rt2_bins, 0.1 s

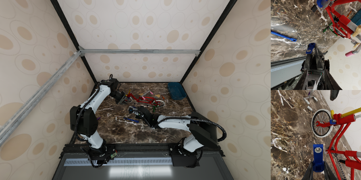R 292 47 126, 74 44 -51, 67 -42 61, 20. L 309 116 206, -7 -68 -73, 56 -63 54, 29. Camera -55 63 793, 65 -1 -76, -1 -100 1

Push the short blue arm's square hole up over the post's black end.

0 129 129 130 133 126 125 255 128 128 128 128 128 128 176
